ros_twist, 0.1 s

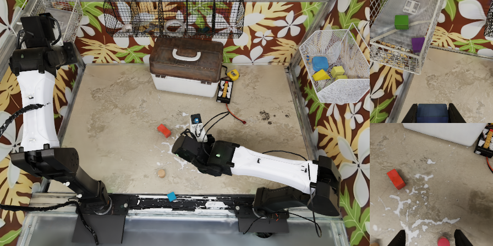R 203 -50 195, 71 15 -68, 21 -98 0, 52. L 426 393 389, 74 26 -62, 28 -96 -7, 29. Camera -134 -34 925, 48 3 -87, 2 -100 -2

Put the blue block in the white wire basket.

right_twist: {linear: {x: -0.077, y: 0.104, z: -0.074}, angular: {x: -0.05, y: 0.06, z: 0.27}}
right_gripper: {position: 0.053}
left_twist: {linear: {x: 0.103, y: 0.084, z: 0.064}, angular: {x: 0.22, y: -0.34, z: 0.08}}
left_gripper: {position: 0.000}
